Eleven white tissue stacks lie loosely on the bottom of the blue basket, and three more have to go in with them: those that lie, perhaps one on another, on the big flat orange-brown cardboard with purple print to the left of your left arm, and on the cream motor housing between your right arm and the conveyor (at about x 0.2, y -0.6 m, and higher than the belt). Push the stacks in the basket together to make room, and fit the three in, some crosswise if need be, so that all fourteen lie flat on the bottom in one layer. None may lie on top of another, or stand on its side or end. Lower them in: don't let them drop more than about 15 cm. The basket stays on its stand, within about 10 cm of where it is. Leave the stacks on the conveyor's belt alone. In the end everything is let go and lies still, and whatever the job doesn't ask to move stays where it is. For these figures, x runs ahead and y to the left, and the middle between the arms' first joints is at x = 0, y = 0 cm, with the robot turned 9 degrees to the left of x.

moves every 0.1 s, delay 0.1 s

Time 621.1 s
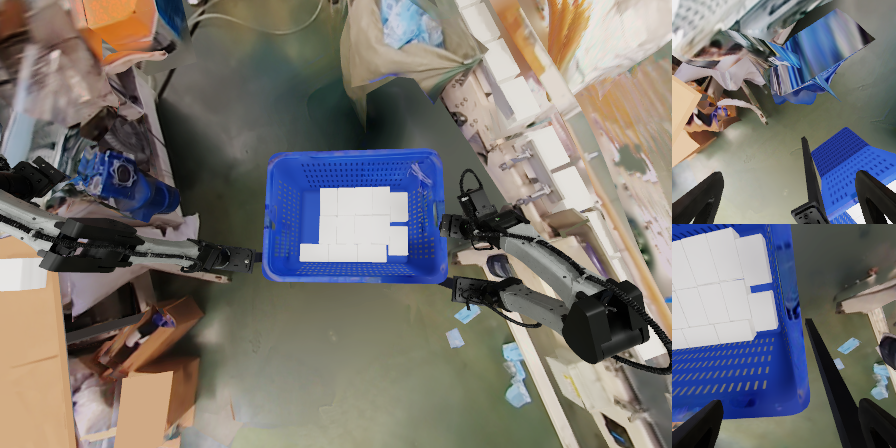C582 R580723271495600507599506486093 L307654288469594516562508578094

L425473446511470516500
L425473441511471517500
L431475435510472518500
L434475433509473520500
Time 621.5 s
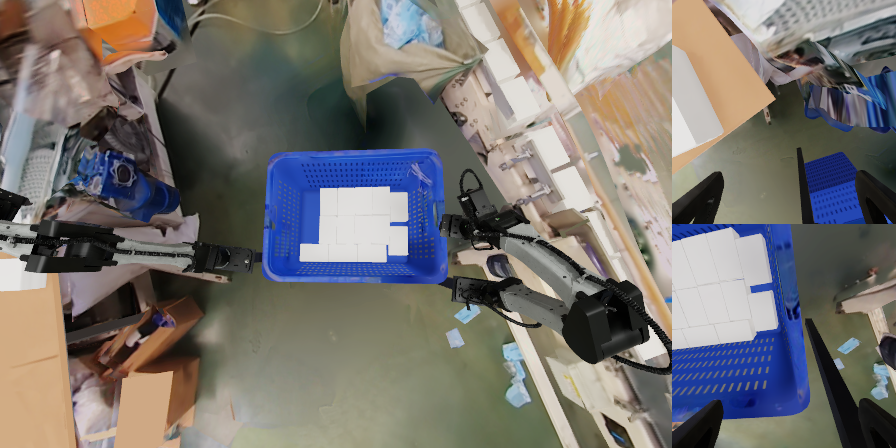C582 R580723271495600507599506486093 L286655268463592508534506594094

L441480435507476519500
L443482437506478519500
L448491449505483516500
L453499459504487513500
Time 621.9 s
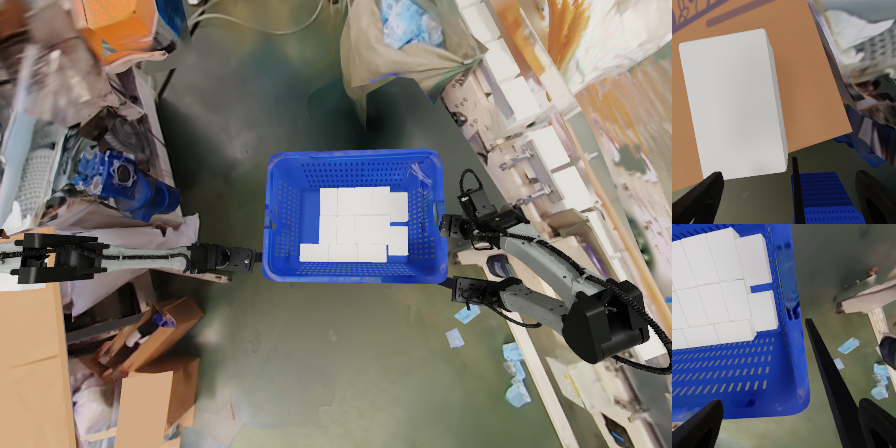C582 R580723271495600507599506486093 L273659246460592500507504600094

L464492477503492513500
L471481490502496515500
L477469497501498517500
L479467497501499518500
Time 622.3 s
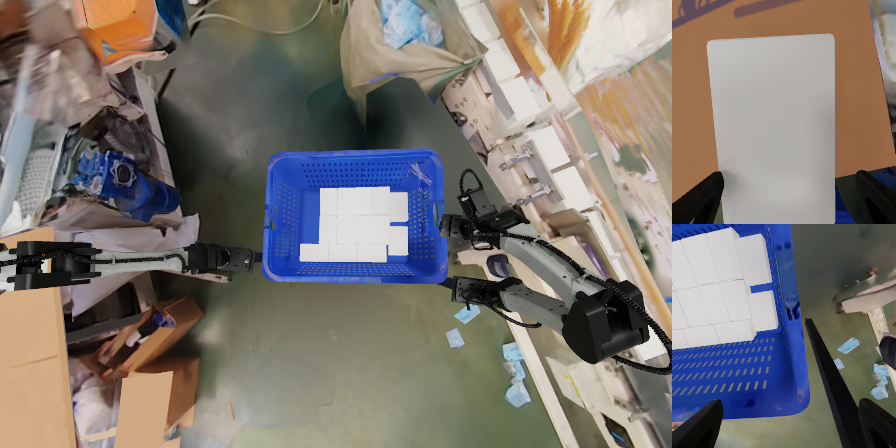C582 R580723271495600507599506486093 L268666238464593498499502600094

L479468498501499518500
L479469498501499517500
L482470498501499516500
L486472498501499514500
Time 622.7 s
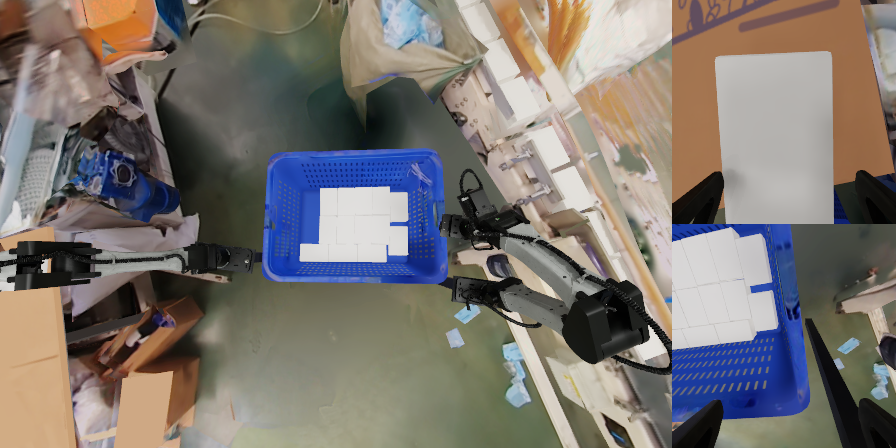C582 R580723271495600507599506486093 L266665238460592497499502600094

L489474498501500512500
L494478499501500509500
L497485500500500506500
L498493501
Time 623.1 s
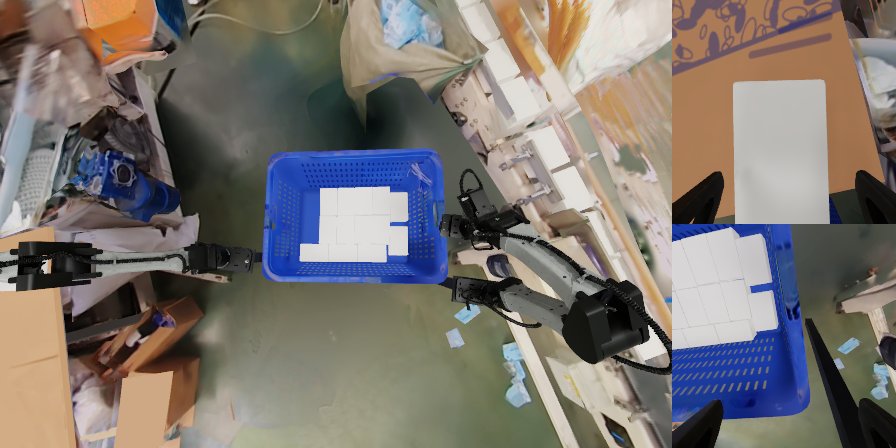C582 R580723271495600507599506486093 L263660238452588498498501600094

hold
L500504501
L500505501
L500505501
